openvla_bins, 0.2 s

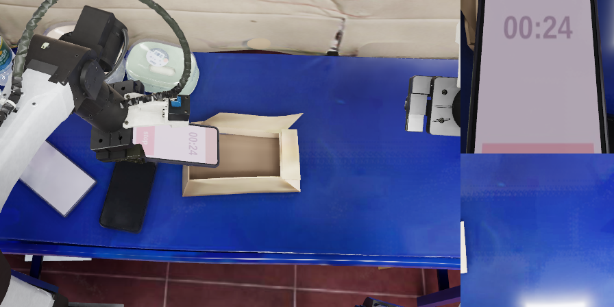R 275 -58 674, 3 -10 99, 100 6 -3, 93. L -140 -27 834, 31 33 89, 2 94 -35, 73. Camera 917, 0 -35 -94

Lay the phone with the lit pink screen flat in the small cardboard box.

128 128 128 128 128 128 255 137 130 136 127 127 127 86
